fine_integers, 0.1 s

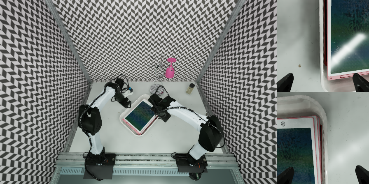R 279 -114 138, 28 -6 -96, -67 -73 -15, 90. L 369 147 138, 6 -29 -96, -67 -72 17, 91. Camera -119 24 907, 62 2 -78, 1 -100 -2
27888,-11370,13827,-28416,11432,-4428,9048,36917,14735,13821,26944,-10250,2364,9056

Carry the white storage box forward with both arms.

done
